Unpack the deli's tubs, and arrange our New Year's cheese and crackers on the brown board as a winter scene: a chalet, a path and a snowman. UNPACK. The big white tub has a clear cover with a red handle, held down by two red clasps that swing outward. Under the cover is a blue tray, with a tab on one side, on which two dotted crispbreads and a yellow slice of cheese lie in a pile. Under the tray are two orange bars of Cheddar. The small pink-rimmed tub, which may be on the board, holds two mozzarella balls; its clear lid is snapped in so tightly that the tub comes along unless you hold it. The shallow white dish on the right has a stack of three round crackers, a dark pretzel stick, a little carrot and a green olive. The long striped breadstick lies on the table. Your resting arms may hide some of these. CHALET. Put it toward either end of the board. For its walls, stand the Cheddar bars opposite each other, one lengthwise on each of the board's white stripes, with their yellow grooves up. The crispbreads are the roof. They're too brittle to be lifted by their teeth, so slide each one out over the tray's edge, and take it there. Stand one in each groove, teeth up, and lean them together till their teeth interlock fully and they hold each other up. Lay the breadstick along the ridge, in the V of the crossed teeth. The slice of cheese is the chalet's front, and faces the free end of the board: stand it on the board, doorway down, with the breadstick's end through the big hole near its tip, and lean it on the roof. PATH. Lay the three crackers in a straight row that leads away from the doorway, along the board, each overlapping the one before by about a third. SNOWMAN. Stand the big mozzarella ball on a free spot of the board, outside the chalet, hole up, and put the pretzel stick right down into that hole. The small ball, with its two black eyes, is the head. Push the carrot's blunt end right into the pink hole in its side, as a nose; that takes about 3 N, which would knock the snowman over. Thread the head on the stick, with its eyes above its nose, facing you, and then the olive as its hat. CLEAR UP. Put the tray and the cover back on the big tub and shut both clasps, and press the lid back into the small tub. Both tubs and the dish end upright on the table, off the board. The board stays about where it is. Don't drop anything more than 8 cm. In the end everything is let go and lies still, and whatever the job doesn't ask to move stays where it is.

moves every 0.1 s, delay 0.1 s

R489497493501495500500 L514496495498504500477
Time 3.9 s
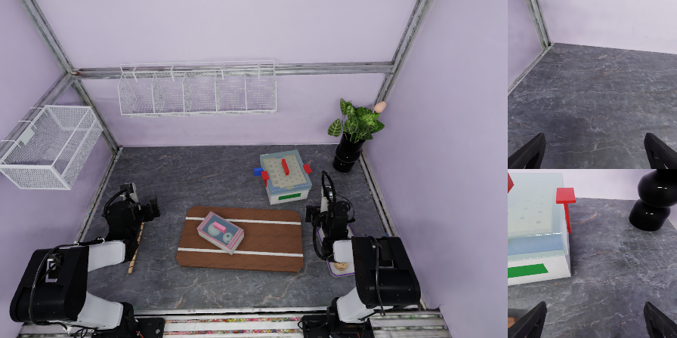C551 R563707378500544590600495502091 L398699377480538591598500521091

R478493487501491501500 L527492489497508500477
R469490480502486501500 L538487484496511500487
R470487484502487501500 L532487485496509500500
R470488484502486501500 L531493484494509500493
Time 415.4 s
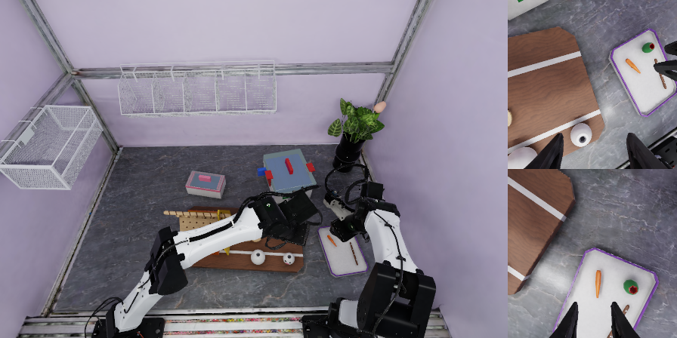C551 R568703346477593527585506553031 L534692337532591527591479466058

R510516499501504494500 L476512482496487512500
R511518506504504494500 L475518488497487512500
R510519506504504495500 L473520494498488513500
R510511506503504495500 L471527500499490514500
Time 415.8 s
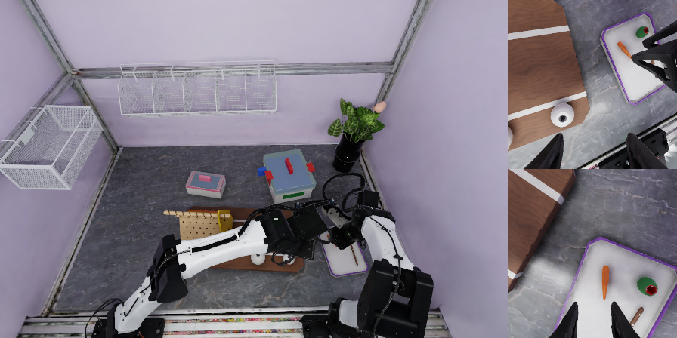C551 R568710343478594524585507552031 L537693327531592526593476473058

R510501509504503496500 L471529504500493513500
R510497508504503496500 L471529508500494513500
R509498506502503496500 L472522510501495512500
R509498504502503496500 L475514511502495510500
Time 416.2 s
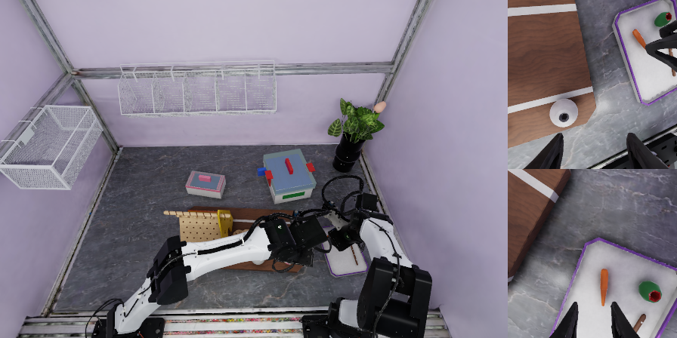C551 R568712343479594526586505552031 L536700325527593524595479477058

R509498503501503496500 L474514510502495511500
R508498503501503497500 L472515510501495512500
R506498502501502498500 L472515510501495511500
R504498502 L472517510501496512500
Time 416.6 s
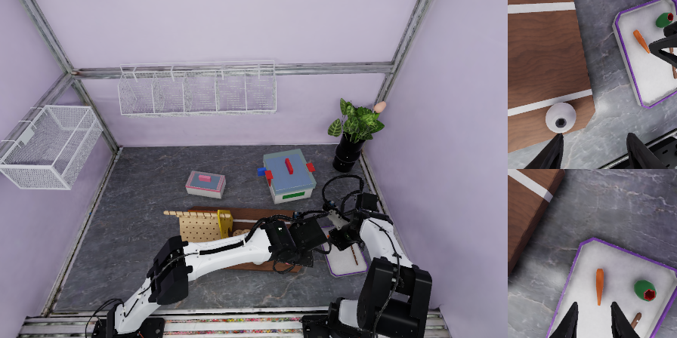C551 R569712344481595527586503551031 L537703325528593525595477477058

R502498502 L471518509501496512500
R501498501 L472511509501496512500
R501498501 L472510509501496512500
R501498501 L471508509501496512500
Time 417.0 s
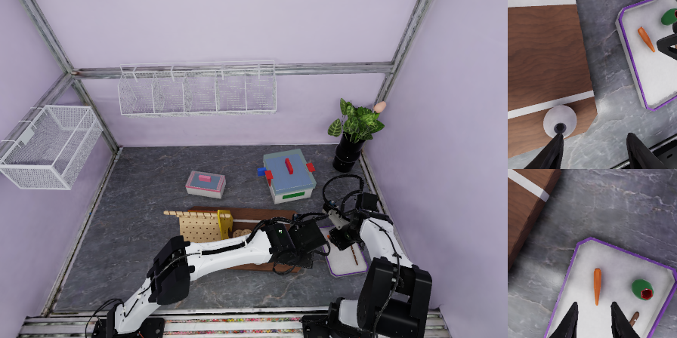C551 R570712344482595527586502550031 L537705325528593525595477477058

R501498501 L471508509501496512500
R500498501 L471508509501496512500
R500498501 L470508509501496512500
R500498501 L471508506501497512500
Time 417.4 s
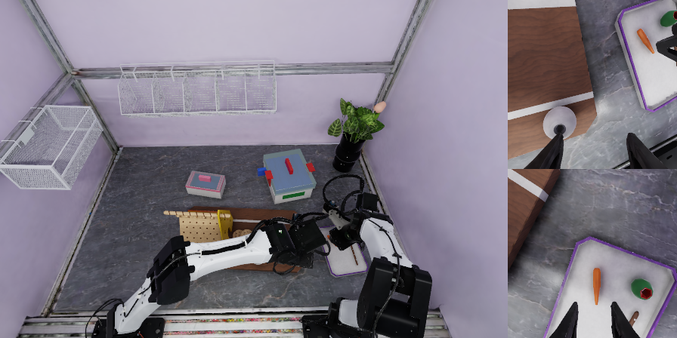C551 R570712344482595527587502550031 L537705326528593526595478477058

R500498501 L474507505500497511500
R500498501 L479503502499498509500
L486500500499499506500
L492499498499500503500
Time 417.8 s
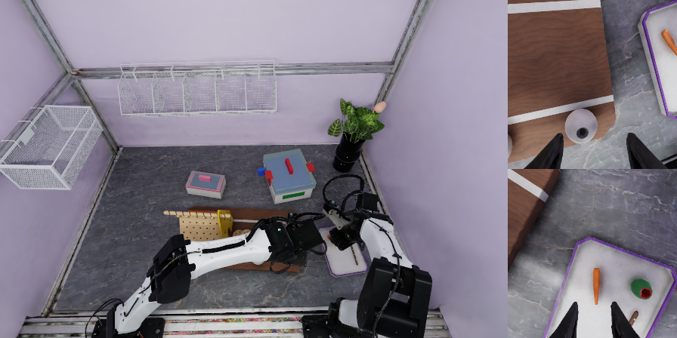C551 R570712344482595527587502550031 L531708327520594527597486480058

L497497498
L500496498
L501496499
L502496499
